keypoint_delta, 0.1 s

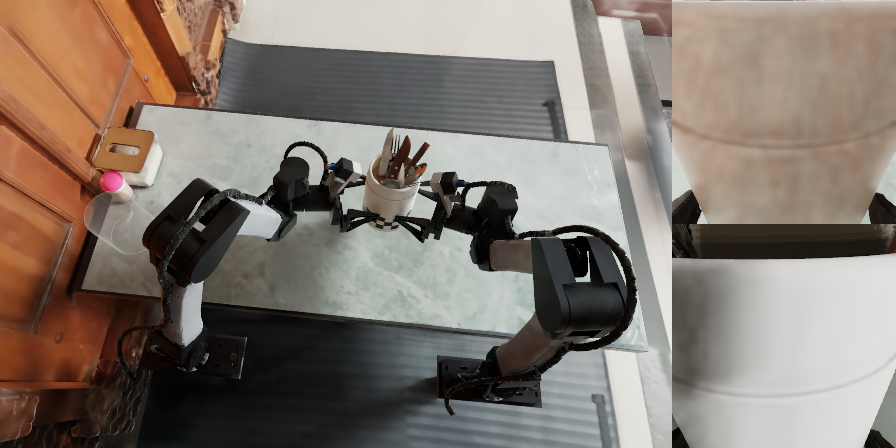R 163 779 360, -92 15 37, 40 19 90, 93. L 84 783 372, 99 14 7, 10 -18 -98, 93. Camera 897, 1 93 37, 100 -1 0

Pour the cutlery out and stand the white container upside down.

R472483474502486485483526469 L493473469495482490506522470
